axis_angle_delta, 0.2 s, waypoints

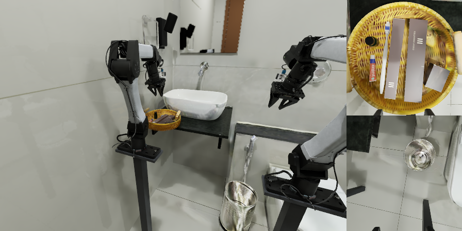R 228 -231 225, 37 22 -90, 17 -97 -17, 39. L 283 348 204, 36 0 -93, -1 -100 0, 37. Camera -502 -73 429, 86 36 -38, 39 -92 0

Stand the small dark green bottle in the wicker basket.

done
